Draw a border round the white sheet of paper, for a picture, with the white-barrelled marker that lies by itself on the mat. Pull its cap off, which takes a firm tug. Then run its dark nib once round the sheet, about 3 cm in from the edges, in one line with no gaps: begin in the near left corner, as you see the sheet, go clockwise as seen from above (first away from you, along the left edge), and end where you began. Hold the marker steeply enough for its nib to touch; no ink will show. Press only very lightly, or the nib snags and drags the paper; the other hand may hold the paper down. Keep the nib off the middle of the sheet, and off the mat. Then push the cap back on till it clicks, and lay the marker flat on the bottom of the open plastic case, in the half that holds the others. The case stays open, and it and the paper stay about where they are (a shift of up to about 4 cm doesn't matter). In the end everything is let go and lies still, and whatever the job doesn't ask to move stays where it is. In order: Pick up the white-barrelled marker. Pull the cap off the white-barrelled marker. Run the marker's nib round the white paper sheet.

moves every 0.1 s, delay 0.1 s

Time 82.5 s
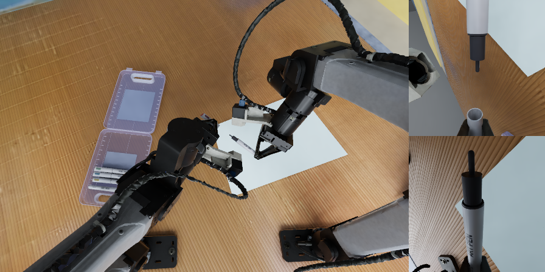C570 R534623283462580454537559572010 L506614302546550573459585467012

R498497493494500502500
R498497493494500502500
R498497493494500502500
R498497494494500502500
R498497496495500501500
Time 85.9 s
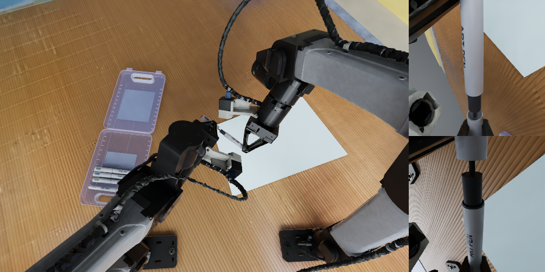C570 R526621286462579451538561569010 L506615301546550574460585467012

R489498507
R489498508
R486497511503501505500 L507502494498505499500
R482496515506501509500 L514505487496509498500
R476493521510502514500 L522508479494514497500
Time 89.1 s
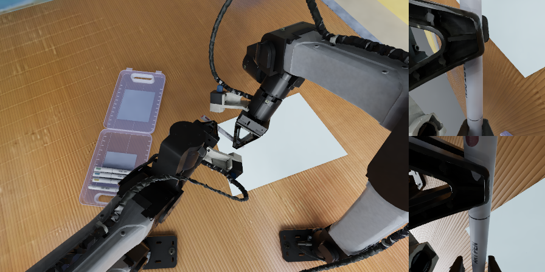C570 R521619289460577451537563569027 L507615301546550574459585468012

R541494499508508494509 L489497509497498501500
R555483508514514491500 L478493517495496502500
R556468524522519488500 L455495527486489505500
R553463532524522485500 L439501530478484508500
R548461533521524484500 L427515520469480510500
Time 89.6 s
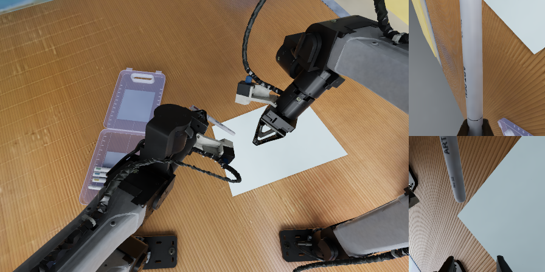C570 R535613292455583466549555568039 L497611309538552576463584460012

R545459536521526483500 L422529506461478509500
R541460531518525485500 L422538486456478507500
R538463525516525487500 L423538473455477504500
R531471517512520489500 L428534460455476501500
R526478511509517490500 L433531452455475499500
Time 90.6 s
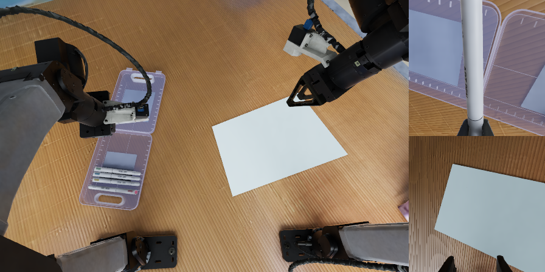C570 R550594307462592503577530556039 L439623303499598520514520403012

R512494502505504494500 L494528460479492496500
R512494503505504494500 L501519471486497497500
R512494503505504494500 L503514475488498498500
R512494503505504494500 L503510478490499498500
R511494503505504494500 L502508480491499498500
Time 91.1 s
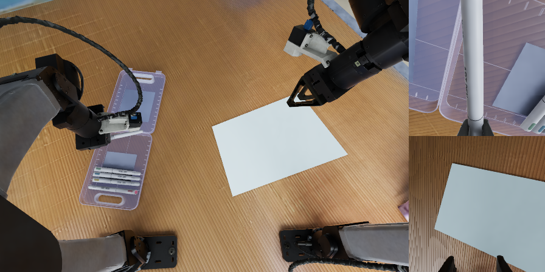C570 R550594306462593503578530555039 L435629296501600507523506403012

R511494503505504494500 L503508481491499498500
R511494503505504495500 L503508481491499498500
R511494503505504495500 L503507481491499498500
R511494503505504495500 L503508481491500498500
R511494503505504495500 L503508481491500498500
R511494503505504495500 L503508481491500498500
R511494503505504495500 L503508481491500498500
R511494503505504495500 L503508481491500498500
R510495503505503495500 L503507482492500498500
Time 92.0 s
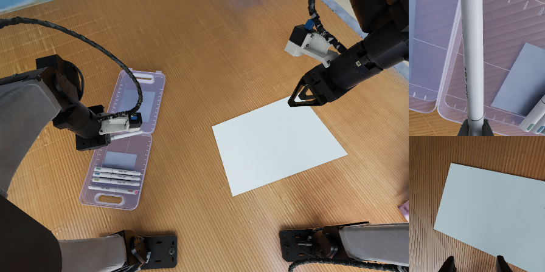C570 R551594306463593504579528555039 L435630295501600506523505403012

R507497502503502496500 L502504485493500498500
R504500502501501498500 L501501490496500499500
R502501502 L501500494
R501501502 L501500496
R501501502 L501500496
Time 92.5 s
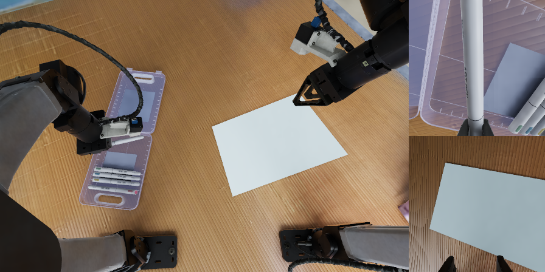C570 R553593306466594507580525554039 L436631292502600501524500403012

R501501502 L501500496
R501501502 L501500496
R501501502 L501500496
R501501502 L501500496
R500501502 L500500497
R500501502
hold
R500502501
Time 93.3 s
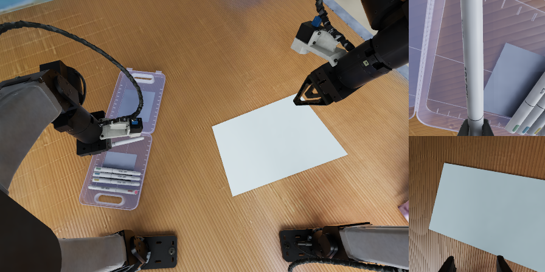C570 R553592307467594508581524554039 L436631291502600499524499403012

R500502501
R500502501
R500502501 L500503499
R500502501 L500506498
R500502501 L500507498
R500502501 L499507501
R500502501 L498507504
R499502501 L497507505
R499502501 L497508505
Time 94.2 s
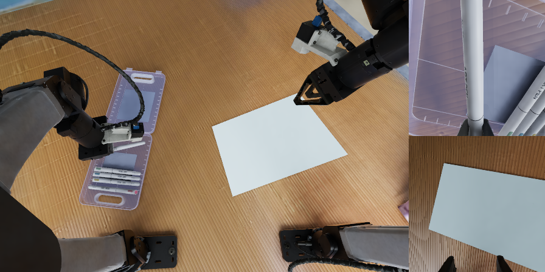C570 R554592307467594508581524554039 L437634288503600497524496403012

R499502501 L497509506
R500502501 L498509506
R499502501 L498510506
R499502501 L498510507
L498509507
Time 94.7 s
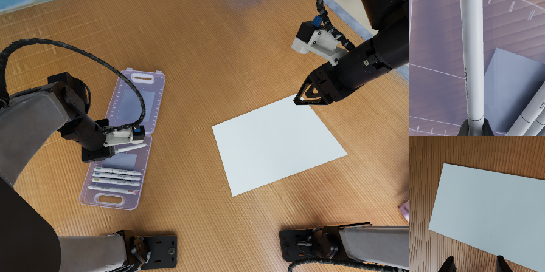C570 R554592307467594508581524554039 L436637288503600497524496403012

L498509507
L498509507
L498508507
L498508507
L498508506
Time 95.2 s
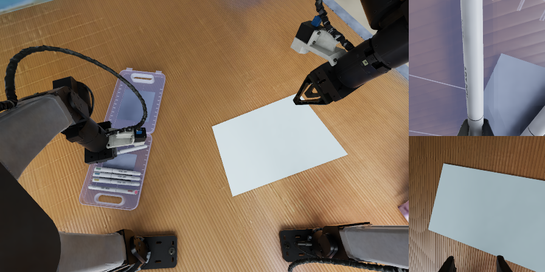C570 R553593307467594508581524554039 L436640288503600497524496403012

L498509506
L500500500500500500500
hold
L500499501
L500498501
L500497501
L500496502
L500496502
L500496502
L500496502501500500515
L500496501501500500515
L500496502501500500510
L499496504
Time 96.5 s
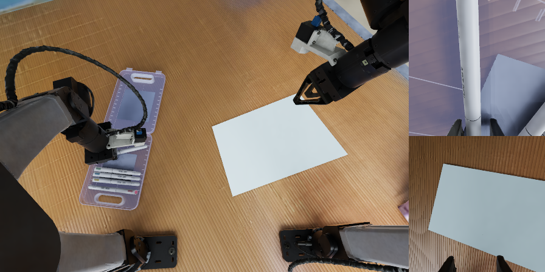C570 R553593307467594508581524554039 L437640288503600496524495403025

L499496504
L499496505
L498488506
L498480508
L498464512504496501500
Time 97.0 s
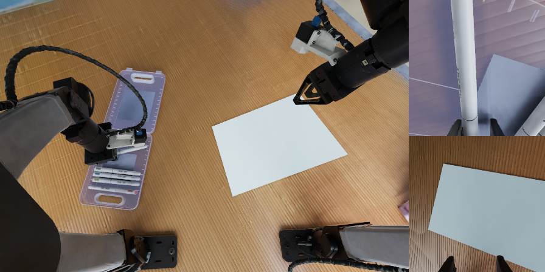C570 R553593307467594508581524554039 L437639287504600495524494403026

L498451514506493501500
L500438517509482501500
L503431517511472501500
L507436518513463498500
L510444517514458496500
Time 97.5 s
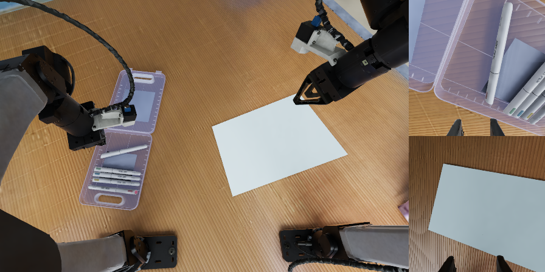C570 R553593307467594508581524554039 L435621294501600505540504408026

L512458516513461493500
L512466516513464493500
L510474516512471493500
L508478515512477494500
L506481514510485496500
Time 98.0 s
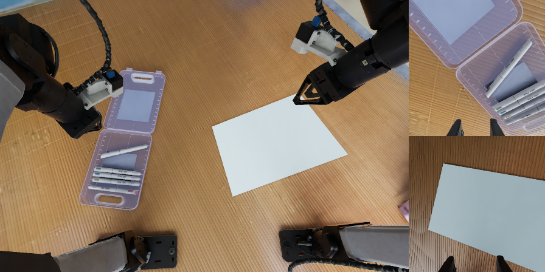C570 R553593307467594508581524554039 L437609297500599515574510434026

L505484513509491498500
L504485512508495499500
L504486511508498499500
L504486511508499499500
L504486511508499500500
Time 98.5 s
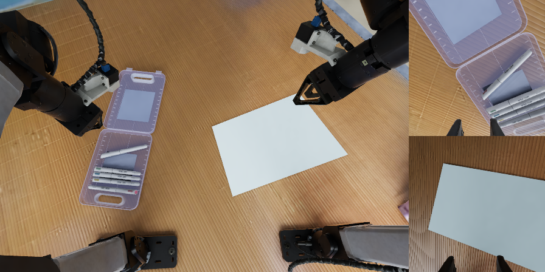C570 R553593307467594508581524554039 L438608297500599516581510441026

L504486511508499500500
L503486511508499500500
L503486511508500500500
L503486511508500500500
L503486511508500500500
L503486511508500500500
L503486511508500500500
L503486511508500500500
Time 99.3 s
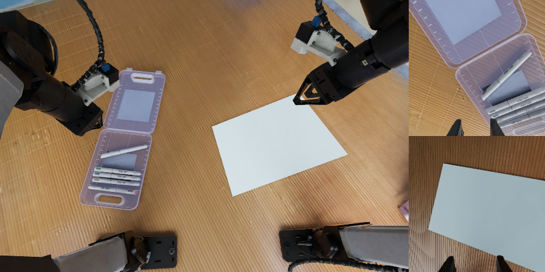C570 R553593307467594508581524554039 L438608297500599517581510442026

L503488510507500500500
L502492508505500500500
L501497506503500500500
L500499505
L499499505
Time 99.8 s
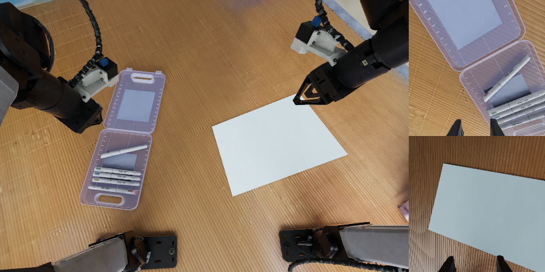C570 R553593307467594508581524554039 L439605299500598521581512442026

L499499505
L499499505
L499500504
L499500504
L499500504
L499500504
L499500503
L499500503
L499500503
L499500503
L499500503
L500500503
L500500502
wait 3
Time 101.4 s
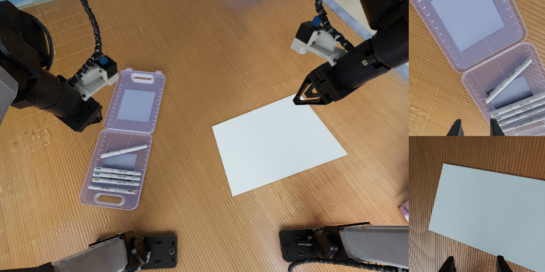C570 R553593307467594508581524554039 L439605300500597523581513443026

hold
hold
hold
hold
hold
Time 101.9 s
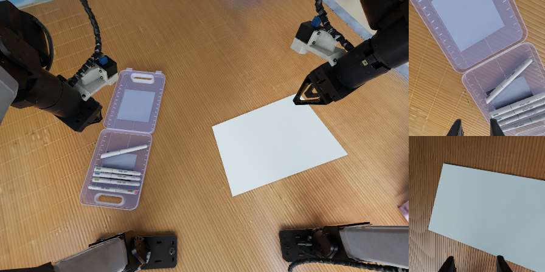C570 R553593307467594508581524554039 L439605300500597523581513443026

done
